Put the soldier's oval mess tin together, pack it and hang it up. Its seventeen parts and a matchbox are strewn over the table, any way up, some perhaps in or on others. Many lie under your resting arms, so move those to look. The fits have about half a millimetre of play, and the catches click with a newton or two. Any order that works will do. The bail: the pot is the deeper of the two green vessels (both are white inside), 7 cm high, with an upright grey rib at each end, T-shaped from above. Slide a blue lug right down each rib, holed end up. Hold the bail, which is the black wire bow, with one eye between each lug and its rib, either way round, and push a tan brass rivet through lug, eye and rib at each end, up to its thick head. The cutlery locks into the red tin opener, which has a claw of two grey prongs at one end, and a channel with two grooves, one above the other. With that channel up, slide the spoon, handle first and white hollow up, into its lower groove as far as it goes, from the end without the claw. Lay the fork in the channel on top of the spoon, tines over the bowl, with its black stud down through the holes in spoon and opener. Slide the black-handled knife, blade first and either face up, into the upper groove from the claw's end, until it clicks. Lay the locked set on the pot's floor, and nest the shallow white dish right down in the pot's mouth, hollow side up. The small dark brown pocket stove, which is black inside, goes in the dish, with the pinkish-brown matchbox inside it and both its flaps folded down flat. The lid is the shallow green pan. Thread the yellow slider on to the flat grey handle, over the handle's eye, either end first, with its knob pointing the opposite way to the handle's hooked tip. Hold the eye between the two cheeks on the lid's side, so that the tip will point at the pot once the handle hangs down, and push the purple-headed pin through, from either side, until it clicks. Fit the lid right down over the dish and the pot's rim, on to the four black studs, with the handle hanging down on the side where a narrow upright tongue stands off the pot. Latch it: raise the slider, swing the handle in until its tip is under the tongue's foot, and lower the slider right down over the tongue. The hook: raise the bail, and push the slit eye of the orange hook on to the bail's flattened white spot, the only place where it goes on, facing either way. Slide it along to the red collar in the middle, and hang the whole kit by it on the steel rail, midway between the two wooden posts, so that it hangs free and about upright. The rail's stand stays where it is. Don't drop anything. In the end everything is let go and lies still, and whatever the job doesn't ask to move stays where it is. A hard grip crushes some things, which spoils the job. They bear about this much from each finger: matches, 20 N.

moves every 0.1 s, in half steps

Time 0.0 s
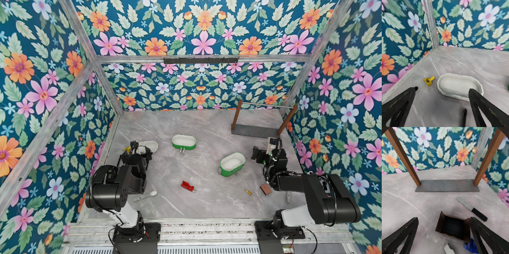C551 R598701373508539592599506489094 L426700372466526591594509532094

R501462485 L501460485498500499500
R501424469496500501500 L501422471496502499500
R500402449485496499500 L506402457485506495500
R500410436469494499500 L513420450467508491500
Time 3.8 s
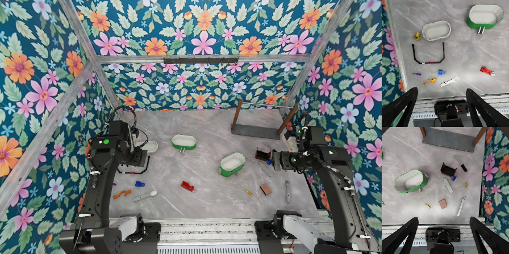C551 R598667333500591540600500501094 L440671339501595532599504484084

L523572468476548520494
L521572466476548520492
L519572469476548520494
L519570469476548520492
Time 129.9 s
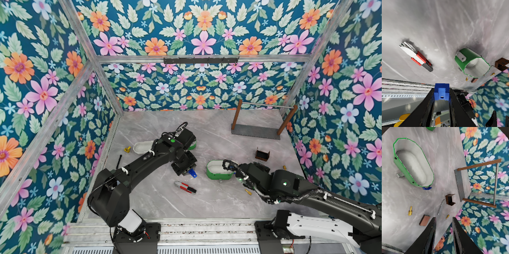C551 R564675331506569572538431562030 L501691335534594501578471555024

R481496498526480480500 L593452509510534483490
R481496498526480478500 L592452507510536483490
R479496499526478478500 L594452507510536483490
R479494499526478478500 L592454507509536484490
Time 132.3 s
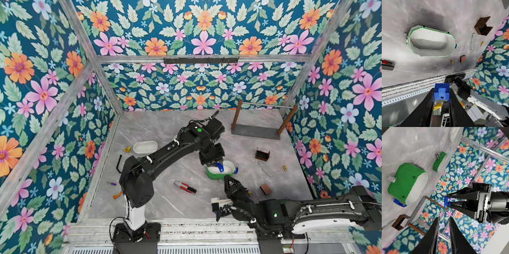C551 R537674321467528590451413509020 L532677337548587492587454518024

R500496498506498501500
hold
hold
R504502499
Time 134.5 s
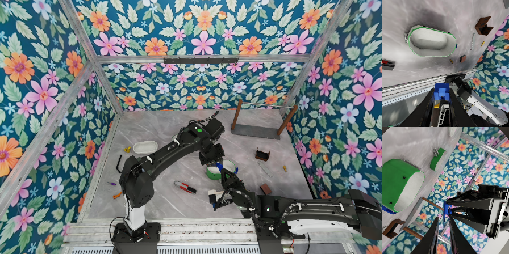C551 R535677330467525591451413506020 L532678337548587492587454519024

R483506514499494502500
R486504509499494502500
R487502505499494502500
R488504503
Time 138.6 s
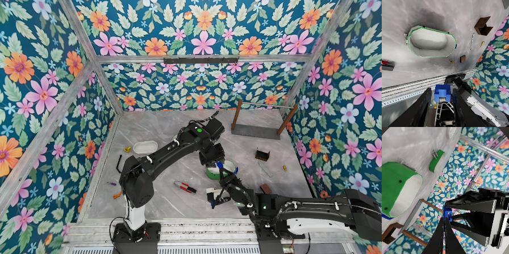C551 R533677332465525590452412506003 L532678337548587492587454518038

hold
hold
R492512502492510508498 L486480503
R483518506486522518498 L473458506
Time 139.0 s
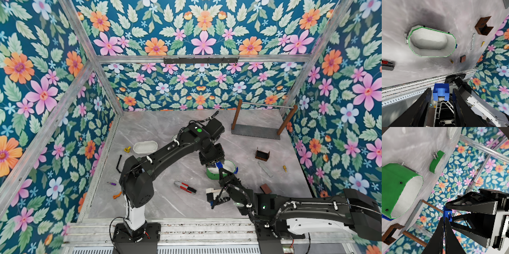C551 R533679332466527590452412508003 L532677336547588492587455519038

R478518509481532525498 L447448508503500503500
R478506511481538533498 L426442509510502506500
R489502507484532530498 L432452508509504504500
R497504507487532526498 L423472506512506509500
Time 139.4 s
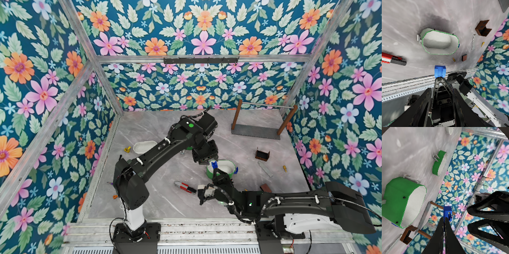C551 R528682334475532591465409522003 L524671337546588493588456518038

R499508506487532524498 L415492507513510513500
R494508508487532524498 L403506508514510517500
R494508510487534524498 L395510508515510521500
R496508509487534524498 L395510508517512521500
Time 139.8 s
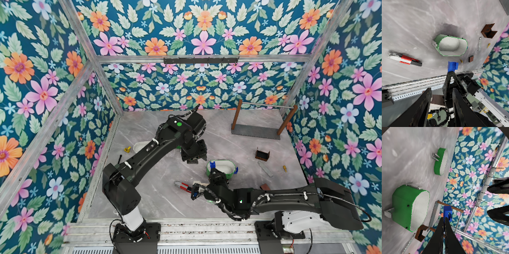C551 R525684335483537591479408533003 L511670337540591497591460513038

R498508509487534522498 L399510507517512521500
R500508508487534522498 L395512508518512523500
R502510510487534522498 L395512508518514523500
R504510509488534519498 L397512508518514523500
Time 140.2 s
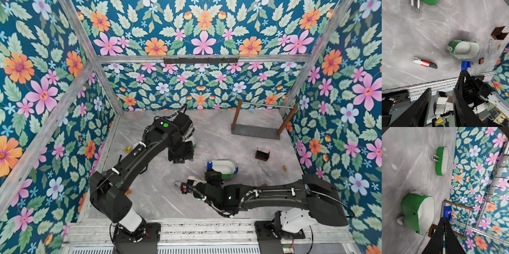C551 R522686336490542590493409542003 L498671338534594502594466507038

R502512508488534519498 L397512506518514523500
R502514508486534520498 L397512506516514523500
R502514510486534520498 L397512506516514523500
R502514510484534518498 L397510508516514523500
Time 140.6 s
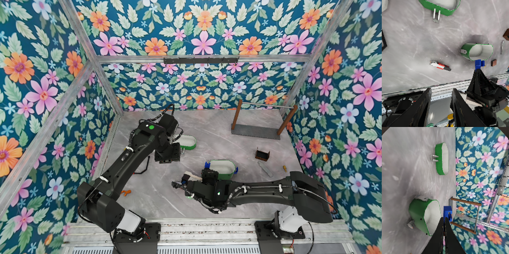C551 R518688337498548588512413548003 L481672339525596509597475500038

R502516508484532518498 L397512506516516523500
R501516506484532518498 L399510505516516523500
R503518503483532516498 L397510506514516524500
R501516504483532516498 L399510505516516523500
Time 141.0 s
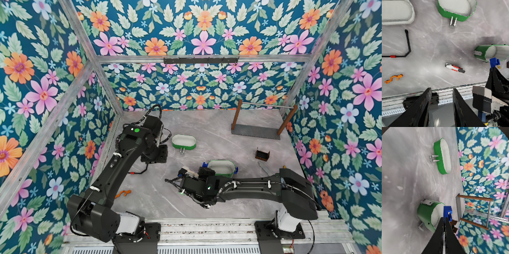C551 R515690339504555583528419552003 L466673339517597515598483495038

R501516506483532516498 L399510507514516524500
R503516505483532516498 L401510507516516523500
R503518505483532516498 L402508511516518523500
R503518503483530514498 L402508511516518523500
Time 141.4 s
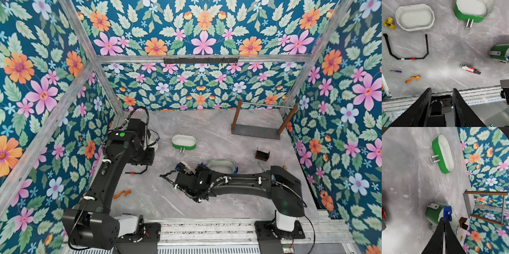C551 R512693340508562578544428553003 L451675339510597521599492491038

R499520504479534517498 L433504512512516518500
R495522505478538521498 L463502511509514512500
R493524506475542524498 L486502509506510509500
R495526503475544524498 L490502509503506505500
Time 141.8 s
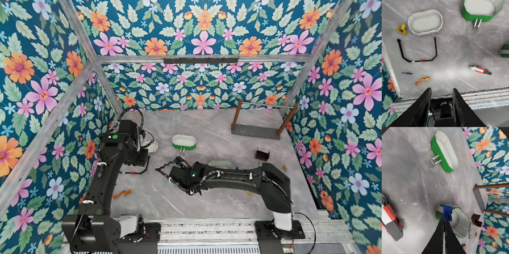C551 R508696342511571570563441551003 L445675340506597524599498486038

R494526501472544523498 L491502506503504505500
R494526499472544523498 L491500506
R494528499472544523498 L495500505
R496528499472544523498 L497500503
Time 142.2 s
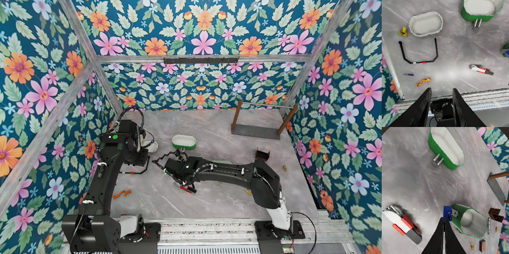C551 R503699344511581558580459543003 L445675340505597525599499484038

R496528499471544523498
R493528497471544523498
R491528498471544523498
R491528498471544523498
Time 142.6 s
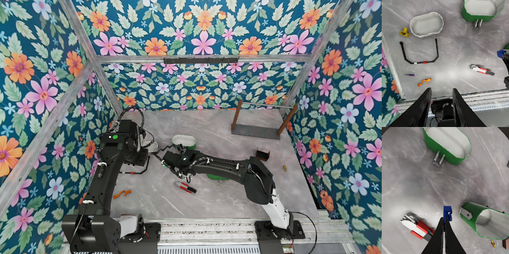C551 R499703346507589546593478529003 L444675340504597525599500484038

R491528496471544523498
R489528496471544523498
R489536496472540521498
R493540496474536519498
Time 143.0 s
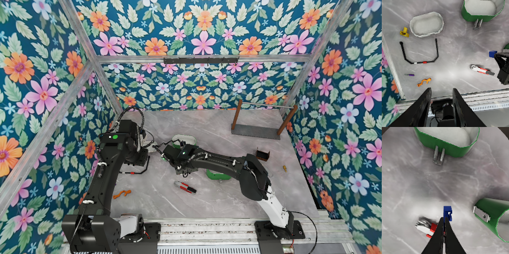C551 R495707347501594534599495513003 L444675340504597525599500484038

R497538495478528513498
R501534494487520507498
R504532493492512500498
R510534491493508496498
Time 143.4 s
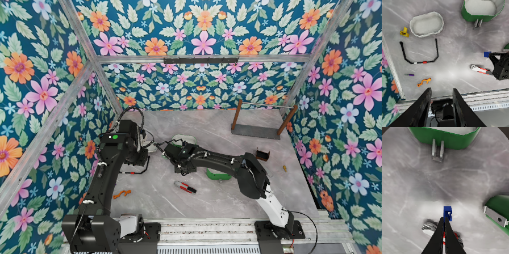C551 R493710348496596529600503504003 L444675340504597525599500484038

R515536492494506493498
R519536492494504491498
R519536494496504491498
R517536494496504491498
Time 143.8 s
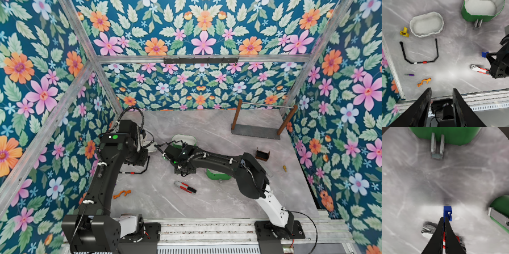C551 R493713347495596528600504504003 L444675340504597525599500484038

R517532494496504491498
R519528494496504491498
R519522494496502491498
R521518493495502489498
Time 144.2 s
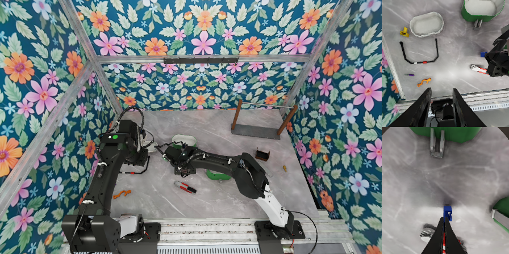C551 R493715347495596528600504503003 L444675340504597525599500484038

R521516493495502489498
R521516493495504489498
R519514494496502491498
R517508494496502493498
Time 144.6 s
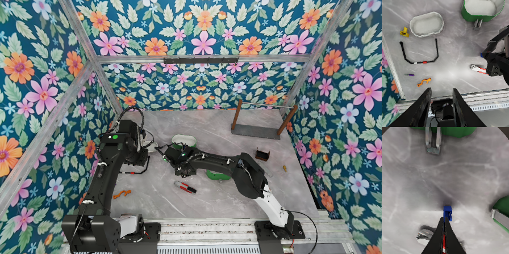C551 R494716347497596527600502503003 L444675340504597525599500484038

R512502497
R510502498
R508502500
R508502498
R508502498
R508502498
R508502498499500496515
R508502498499500496515
R506502501500500498512
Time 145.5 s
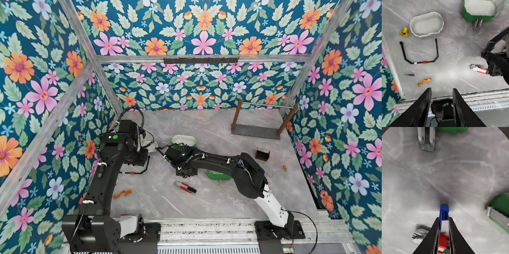C551 R496717346501597525600498502017 L444675340504597525599500484038

R495500503
R491498504
R491498504
R491498504
R491498504
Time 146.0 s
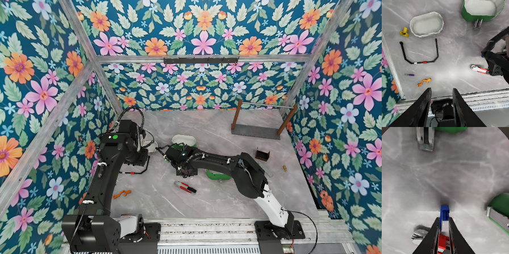C551 R496717346501597526600499502017 L444675340504597525599500484038

R492498502
R496498501
hold
hold
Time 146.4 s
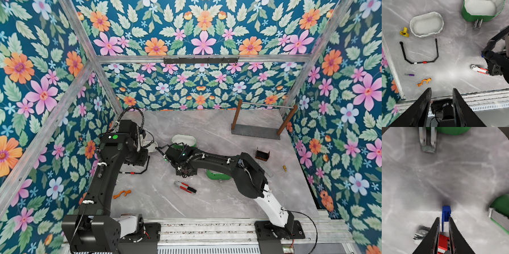C551 R495717347499597526600500502017 L444675340504597525599500484038

hold
hold
R500474492 L519514502501516498500
R500450484 L538526504503532495500
R527436485 L545532508506542492500
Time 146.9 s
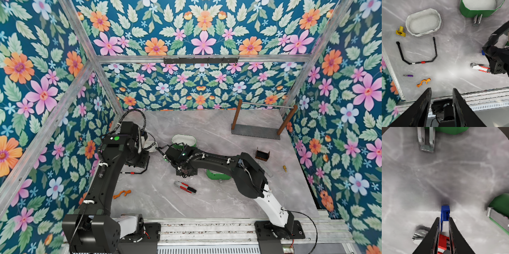C551 R496717346501597526600499502017 L446678339506597524598499478038

R551422488502498501500 L551528515510546491500
R564418491 L546520520512542491500
R573420495503496505500 L546516520512540491500
R579432502503494505500 L545516518512540491500
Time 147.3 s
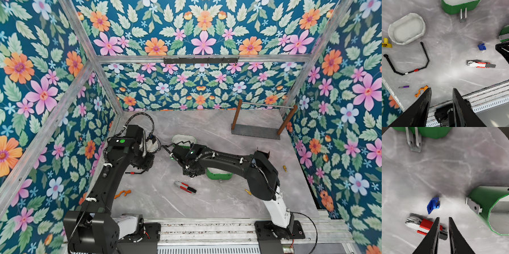C551 R506708343502597525600498502017 L452683340513596524592497460038

R583444503503492503500 L547518518512540491500
R554456504503492505500 L538512514508532492500
R548454503504492507500 L539512516508532492500
R552454502502490508500 L539516516508534490500
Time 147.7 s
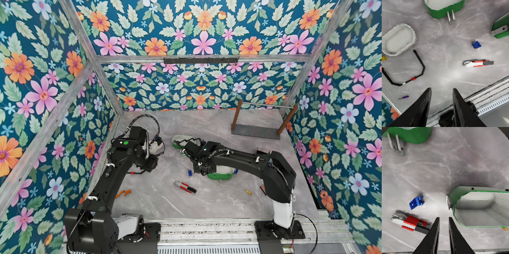C551 R518704344503597526600496504017 L456685341519595525585497447038

R569452498501490506500 L544524514508538490500
R551454500502492508500 L538522512506530492500
R549454499502492510500 L540520513506532492500
R554458496500490508500 L541520515506534490500
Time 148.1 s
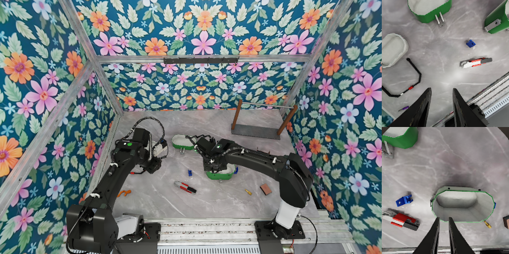C551 R528700345503596527600496504017 L460688341524594524578496437038

R570458494499490506500 L544526514506538490500
R552460496500490508500 L538522512504530491500
R552458494499490506500 L540520511506532490500
R557462491497488505500 L542520513506534490500
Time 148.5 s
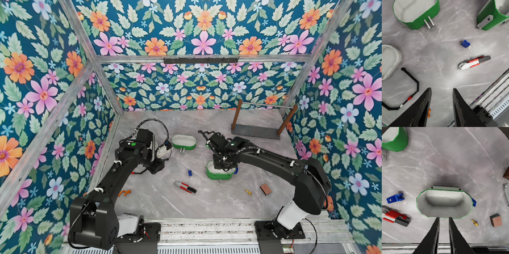C551 R540695345501596528600497506017 L465691343530593522567496426038

R575462487497488505500 L548526511506538490500
R559466488497490505500 L541522509504530491500
R556464487497488505500 L539520509506532490500
R556464487497486505500 L541520509506534490500
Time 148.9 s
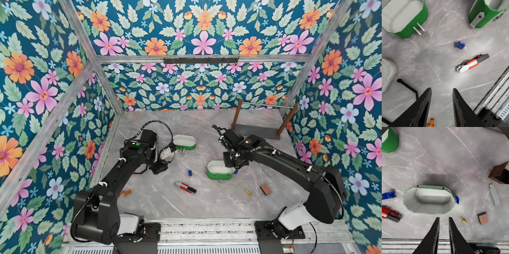C551 R551691345500596527600497508017 L469695343534592519556496417038

R572464483497486503500 L547526508506538488500
R556468485497488505500 L540522505504530491500
R554468483497486505500 L540522505504532489500
R558470484497486505500 L543520508506534488500
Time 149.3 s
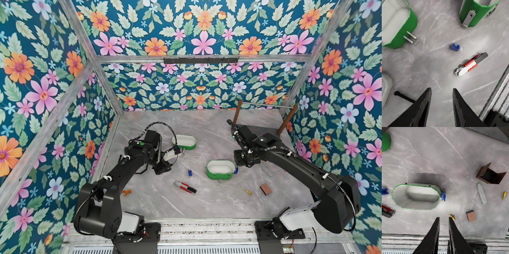C551 R562687345500596527600497509017 L473698344538591515544497410038

R572466483497486505500 L547526508506538488500
R554470483499488504500 L540520505504530491500
R549470482497484505500 L540520505504532489500
R553472481497482505500 L542522505504534489500
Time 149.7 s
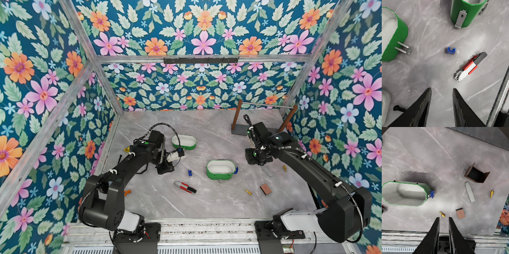C551 R573684345500596527599497511017 L478701345542590511531497405038

R564468485497484505500 L546526504504536489500
R548468485499486506500 L540518505504530489500
R534468486499482506500 L538510505506528488500
R524468490502484508500 L534508506506526488500
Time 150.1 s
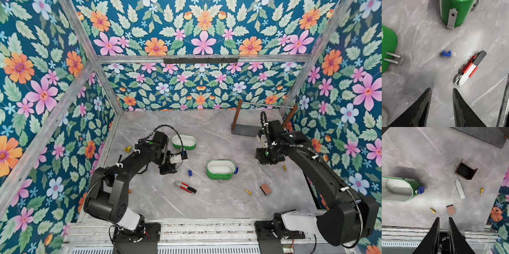C551 R584682344501597524599496512017 L481705345545589507519498402038

R523464495504486507500 L534508506504524489500
R519462495506488509500 L532506507504522489500
R512464497506486509500 L530504507504518491500
R507466496506488509500 L529500510504516491500
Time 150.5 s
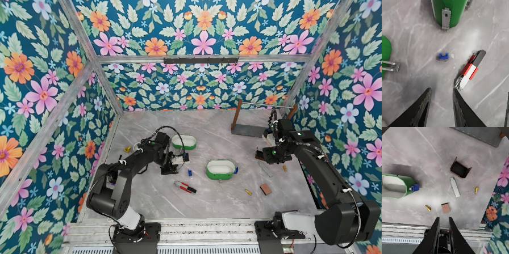C551 R590680343500597523599497514017 L483707344546589504512498401038

R503468497508488508500 L527498510502514491500
R501468498508490508500 L525498509502514489500
R502468500508492508500 L525498511502514489500
R502468500508492506500 L527498508502514489500
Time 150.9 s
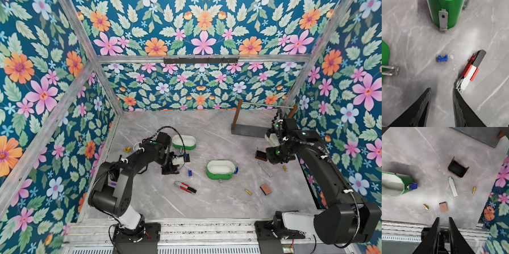C551 R593679343499597522599497516017 L484708345547588502507499400038

R498470500508492506500 L525496509502512491500
R492472500508492506500 L522494507502510491500
R488474501508494508500 L520492508502506491500
R488476501508496508500 L518492508500506492500
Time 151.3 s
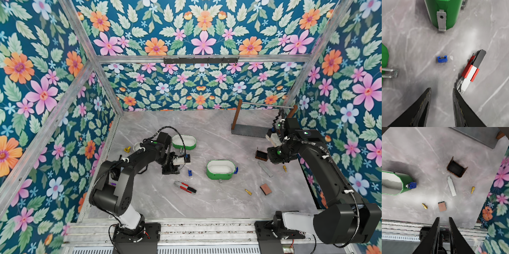C551 R594679343499598522598497517017 L485708345547588502505499400038

R488474503508496508500 L518492508500506492500
R488474503508496508500 L516494507501504494500
R490478502508496506500 L511498502
R492486500503498505500 L506500499
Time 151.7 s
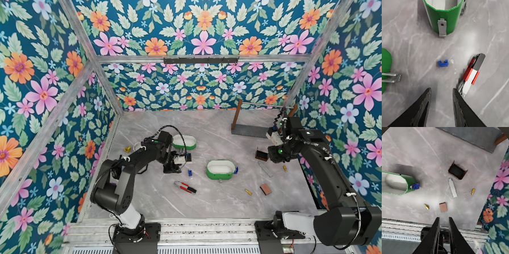C551 R592676343496597525598499519017 L487707346550587501503500400038

R495496497
hold
hold
hold
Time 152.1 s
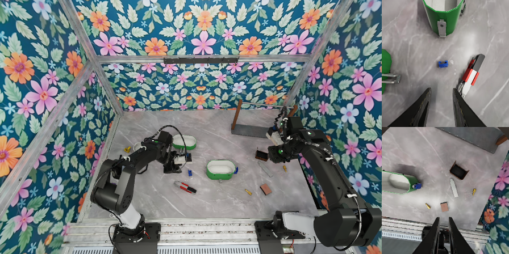C551 R592675343495597525598500519017 L488707346550586501502500400038

hold
L503500497500492500500
L509500496500484500500
L511502493500480500500
L507502488499476502500
